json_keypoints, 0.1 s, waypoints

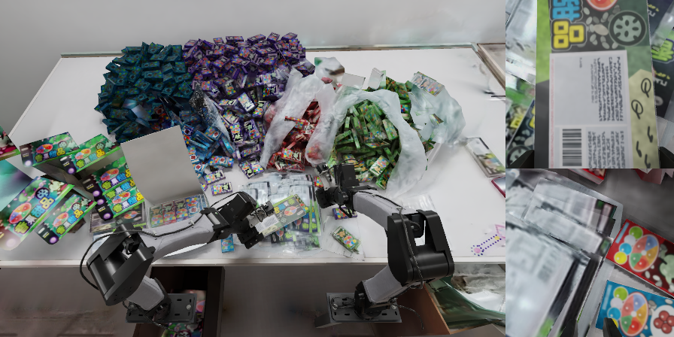R 368 -226 43, 47 24 -85, 37 -93 -5, 21. L 241 16 60, 28 -45 -85, -89 -46 -5, 86. Camera -96 4 917, 56 2 -83, 0 -100 -3
{"right": {"points": [310.7, -254.8, 145.2, 359.9, -207.0, 44.6, 375.3, -245.3, 42.4]}, "left": {"points": [207.5, 71.0, 161.7, 194.0, -7.7, 57.6, 288.1, 40.6, 62.8]}}

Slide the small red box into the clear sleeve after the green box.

{"right": {"points": [347.0, -265.6, 137.2, 419.7, -238.0, 43.6, 423.5, -278.2, 43.4]}, "left": {"points": [206.6, 70.6, 161.9, 198.8, -6.0, 58.1, 283.4, 38.8, 63.0]}}
